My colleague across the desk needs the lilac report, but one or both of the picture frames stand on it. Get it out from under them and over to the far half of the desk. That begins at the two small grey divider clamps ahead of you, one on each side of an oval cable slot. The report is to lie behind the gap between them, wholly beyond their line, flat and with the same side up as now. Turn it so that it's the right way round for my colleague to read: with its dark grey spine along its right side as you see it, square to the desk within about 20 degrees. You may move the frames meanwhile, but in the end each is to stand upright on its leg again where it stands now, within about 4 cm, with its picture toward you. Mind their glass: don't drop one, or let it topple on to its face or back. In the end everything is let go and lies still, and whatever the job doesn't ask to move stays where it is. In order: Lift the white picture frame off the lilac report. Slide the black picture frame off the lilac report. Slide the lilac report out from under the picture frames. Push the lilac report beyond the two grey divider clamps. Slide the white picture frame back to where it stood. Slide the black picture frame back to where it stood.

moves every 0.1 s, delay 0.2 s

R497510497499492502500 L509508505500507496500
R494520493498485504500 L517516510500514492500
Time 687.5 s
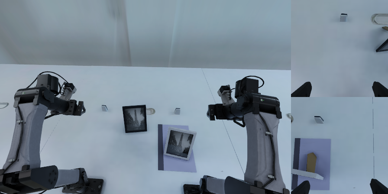C547 R587634339503588548600499497092 L412636347505589545600498494092

R491527490498478505500 L525522514500521488500
R488524489501474506500 L530523518502525486500
R485520490504472507500 L532522519503527485500
R484520491505471507500 L533520519505527484500
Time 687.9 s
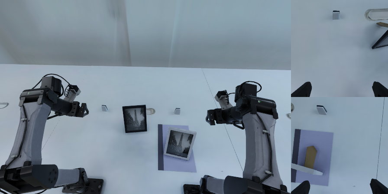C547 R587642336494591541600503507092 L415641349515590541598491484092

R483521491505470508500 L533519519506528484500
R483521491506470508500 L534519519506528483500
R483521490506470509500 L535519518506528483500
R483523490505470509500 L536519517506528482500
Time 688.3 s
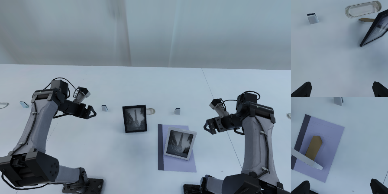C547 R584652333478590537594510531092 L423650354536587534590478462092

R482524490505470510500 L536518515506528482500
R482526489504470510500 L538518514507528481500
R483528488503471511500 L540518513507528480500
R484527487503471511500 L539519512507528480500
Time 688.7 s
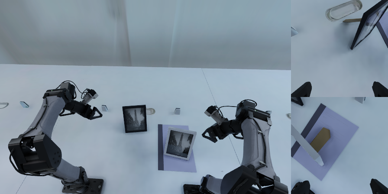C547 R582660329463588531582515555092 L431658359554580525575467442092

R484527487503472512500 L540519512507527479500
R483526486503472513500 L539518511507526479500
R484523486503474513500 L537514511508524479500
R485519487502477512500 L534508511509522480500
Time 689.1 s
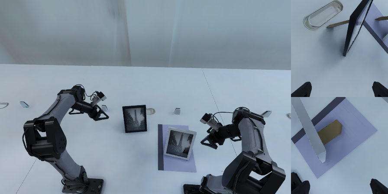C547 R579671326451585520563519575092 L441668363570570511553459426092

R486514488502481511500 L529502511509518482500
R488507490501487509500 L522494506507512486500
R488504490500490509500 L519493502504510487500
R488503490499491509500 L518493501503509488500
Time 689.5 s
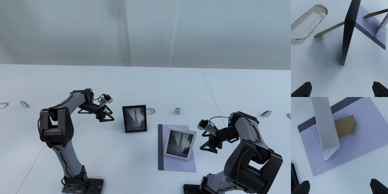C547 R577679324443581509543521588092 L449676367580560498531457415092

R488504489498492510500 L518496502501508488500
R488504489497493510500 L517497498498507489500
R488502490497494510500 L515495497498506489500
R488501490497495509500 L514493497498506489500
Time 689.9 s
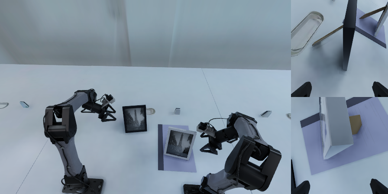C547 R577681323440580505535519592092 L452678369583556495521461410092

R488501489496495509500 L514494497497506489500
R488501489496495509500 L514494497496505490500
R489499490495497509500 L513493495496504491500
R489497490495498508500 L511490494495502492500
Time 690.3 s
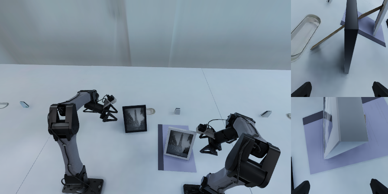C547 R576683322439579503529519594092 L454680370584553492515462409092

R489496491495499508500 L509489494495501493500
R489495491495500507500 L508489495495501493500
R489495491495500507500 L507489495495501493500
R490495491495500507500 L508489495494501493500
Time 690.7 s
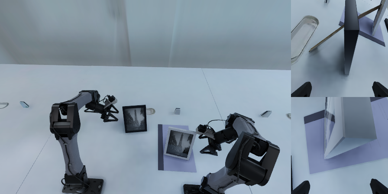C547 R576684322438578501526519595092 L455681370585552490512463408092

R491495491495500506500 L507491494494500494500
R493495492495500505500 L505494493494500496500
R494495493496500503500 L502496495496500498500
R497497495497500502500 L500499497
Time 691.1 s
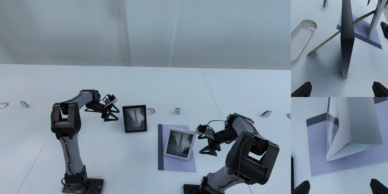C547 R575684322435576500525521594092 L456679370587548489510460409092

R499498497
hold
hold
hold
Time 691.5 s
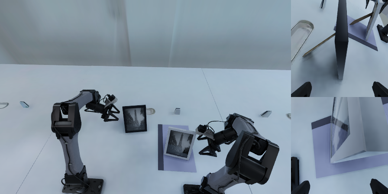C547 R573683320433574498525525594092 L457678369588546487509457410092

hold
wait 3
R491500503497500502460 L510501502500500500460
R482500505494500503460 L518502503501500500460
R478499506492501505471 L524502504501500500471
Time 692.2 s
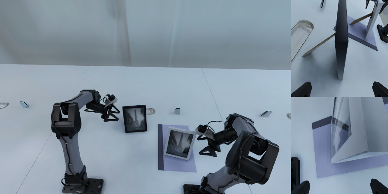C547 R573683320433574498525526594082 L457678369588546487509457410083

R484498506494503503491 L519501503500499500491
R488498507494504503500 L515500502
R488497507494504503500 L512499502
R488497507494503503500 L513498502
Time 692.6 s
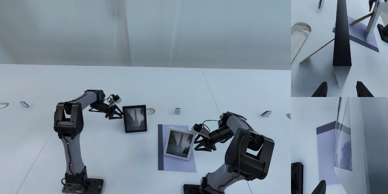C547 R568683320430571491521532592044 L463679369587547485507458410045

R489496507495503502500 L513496501
R491496508496503502500 L512495501
R491495508497503502500 L511495501
R491496508497503502500 L511493501503499499500
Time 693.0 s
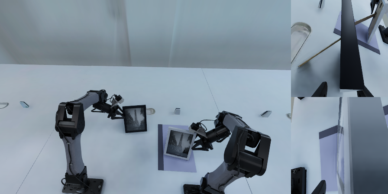C547 R564684321427568488520538590044 L466680370587547485508456410045

R492495507497503501500 L510492501503499498500
R495496507498503501500 L507492500503499498500
R498496507499503500500 L504492500503499498500
R500496507 L503492499502499499500
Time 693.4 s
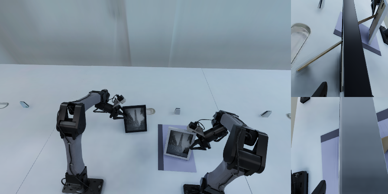C547 R561684321426566486519541589044 L469681370587547485508456410045

R500496507 L503492498
R500496506 L503492498
R500497504 L503492498502499499500
R500498502 L502491499503499499500
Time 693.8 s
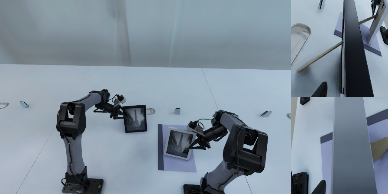C547 R561683322426566486521542589044 L469681370587547485509456411045

L502491500503499499500
L501493501
L501498500
hold
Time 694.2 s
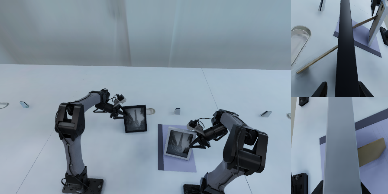C547 R561683323426566487522542588044 L470679370587547487509458410045

L500502499
hold
hold
hold
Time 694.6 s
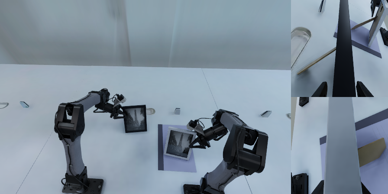C547 R561682323426566487522542588044 L470679370588547487509458410045

R500500500500500500460 L500501500500500500460
R500500500500500500460 L500501500500500500460
R500501500500500500478 L499501500500500500478
R500501500500500500487 L499501500500500500488
R500500500500500500487 L499501500500500500488
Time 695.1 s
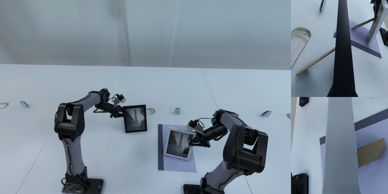C547 R561682323426566487522542588013 L470679370588546487509458410014

R500500500500500500487 L499501500500500500488
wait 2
R502491502505501498490 L498491500
R504481503510502496490 L496481499
R515480511510508497490 L484481495500495500490
R525481519509513497490 L474480492500490500490
R533487524504518499490 L464481489501486499490
R534492525501520501490 L459484492502484499490
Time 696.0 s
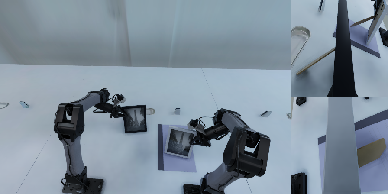C547 R563680325427568493525537590013 L469678369587547488511457410014

R533496525499520503490 L460488496503483499490
R532497526499521504490 L462492496503484499490
R533496528500521504490 L462493496503484499490
R534495531502522503490 L462492496504484500490
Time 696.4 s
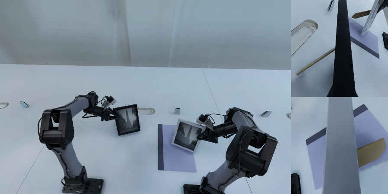C547 R573678331428570505540535585013 L457675364588547500523456413014

R535495534503522503490 L461491496504484500490
R536496535504523503490 L461491495504484500490
R537496536504523503490 L461492495504484500490
R538496536504523502490 L462493494503485500490
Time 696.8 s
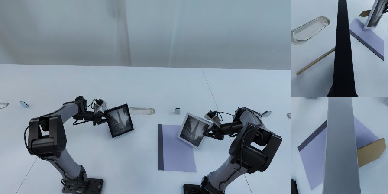C547 R585679338430569518557540572013 L444675361586548517540456419014

R540496537505523502490 L462494494503485500490
R540496538505523502490 L461494494503485500490
R542495538505524502490 L461494492503485500490
R541495537506523501490 L463494492503486500490
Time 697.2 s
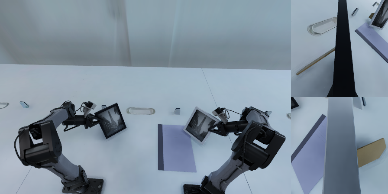C547 R594679344433568529569542559013 L433675358583548530552457426014

R532493531507517500490 L475493494503491500490
R529494529507515500490 L480495494503493500490
R528494528508514500490 L483497494502494500490
R528495527508514500490 L482498493502494499490
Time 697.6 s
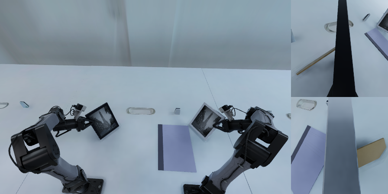C547 R604680351439569540579545543013 L420675356576548544563457436014

R526494525509512499490 L485496494502495500490
R522496522509509498490 L492499495502497500490
R518499519509506498490 L497501496
R517502517509504497490 L498503498
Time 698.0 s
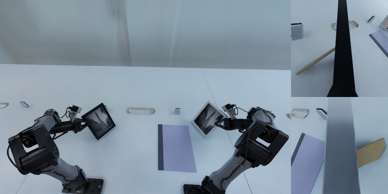C547 R609681354443568545582547533013 L415676355573548549568458440014

R516504515509504497490 L496503500
R516505514508504497490 L495502502503499501490
R515507512508503497490 L495503502503499501490
R513509510507503497490 L495504503504499501490
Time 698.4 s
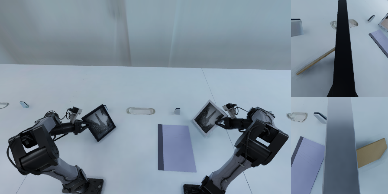C547 R610681357444567548583547532013 L415678354573548549568456441014

R512508508506502497490 L495503503503499500490
R511507507506502497490 L495503503
R511507506505502497490 L495502502
R511507506505502497490 L495502502
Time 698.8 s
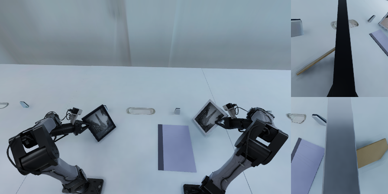C547 R611682358444567550583546532013 L415678354573547549568457440014

R511506506505502497490 L495502502
R511506506505502497490 L495502502
R510506505504502497490 L496502502
R508504505503502498490 L497502502
R506503504502501498490 L499502501
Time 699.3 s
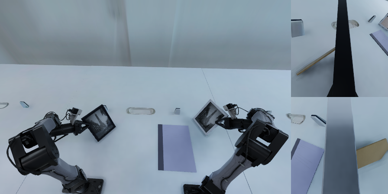C547 R612683358445566551584545532013 L414678354573547550568457441014

R504502503 L499501501
R503501501
hold
hold
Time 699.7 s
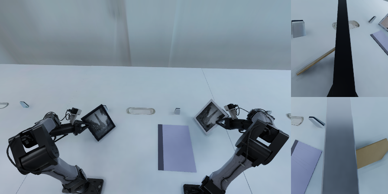C547 R613683359446565553584544532013 L414678354573546551568458440014

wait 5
R501501500500500499529 L500501500500500501530
R501501500500500499529 L500501500500500501530
R500501500500500499522 L500501500500500501522
R497500498
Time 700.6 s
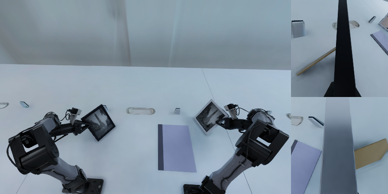C547 R614683359446565554584543532019 L414679354573546551568458440020

R496499498
R496499498
R499498492 L492500487
R501498485 L483499476
R504497480 L488504464497500502500
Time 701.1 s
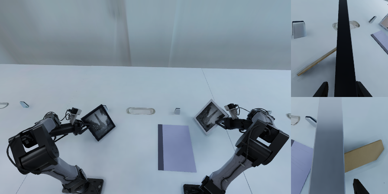C547 R615684360448566554586540532041 L414679354572546551569459440042

R504495476 L500508458497501505500
R500493476 L520511458497504507500
R495492475500496501500 L531513458497505508500
R490491475501496501500 L537511466498507508500
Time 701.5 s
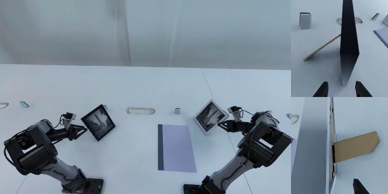C547 R618685355449566555586542530041 L409681346570548553571460442042

R487488476502495499500 L539512474499508508500
R483486477504496498500 L542513482500510507500
R481484480505497496500 L541513487500509506500
R480485484507498494500 L540511491500508505500
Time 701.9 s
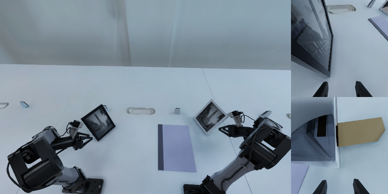C547 R617687348446565553584544531041 L420685335570553548570465437042

R482488488508499493500 L538511493501507505500
R484492492509500492500 L538510495501507504500
R485494494509501491500 L537511496502507504500
R486494498510501491500 L537510498502507503500
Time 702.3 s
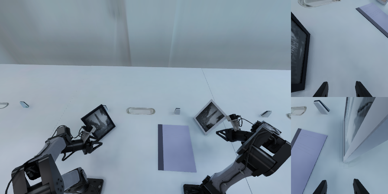C547 R610686342447565554585542532041 L435689330573556539562469427042

R487493500511502490500 L536510500503506503500
R487495503511502490500 L536508502504505503500
R486496504511502491500 L536507504505504503500
R487497507511502491500 L537505505507504503500
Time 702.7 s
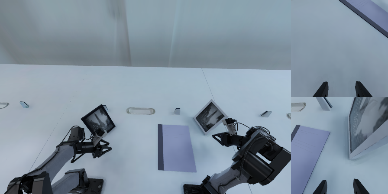C547 R605688338451566558587536532041 L447693325577557529552471420042

R488498508511502491500 L537504507508503502500
R489499511512502491500 L538503508509502501500
R490499512512503491500 L539502509510501501500
R492500514513503491500 L540501510511500500500
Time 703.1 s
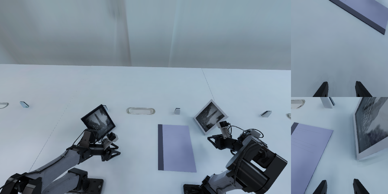C547 R598692337457565562590529532041 L462697320578560518540474412042

R494500515513503491500 L541500510511499499500
R496500517513503491500 L542497511513498498500
R497500518513503490500 L544496511513498497500
R498499520514503490500 L545494511514498495500
